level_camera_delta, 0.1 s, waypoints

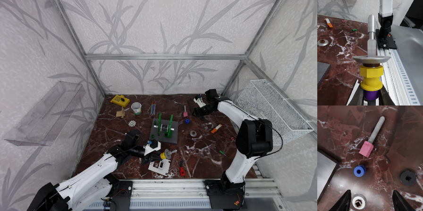R 284 685 490, -28 90 33, 92 15 36, 63. L 10 641 177, 92 37 -12, -4 -20 -98, 22. Camera 800, 0 77 64, 100 0 0

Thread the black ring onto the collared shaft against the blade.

R537528513495502488499 L500502501500498501490
